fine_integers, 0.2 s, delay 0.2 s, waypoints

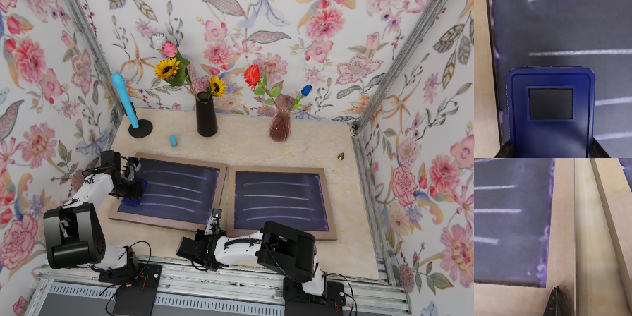R 175 60 35, 74 13 -66, -1 -98 -21, 0. L 277 366 66, 30 -3 -95, -8 -100 1, 52. Camera -145 -48 976, 56 3 -83, 9 -100 2
17510,5959,3470,-27013,1353,-11900,0,27721,36570,6568,30832,-1140,4778,5235

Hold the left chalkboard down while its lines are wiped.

17198,6125,6140,-26923,1407,-11874,0,27761,31491,7644,30935,-835,4892,1030
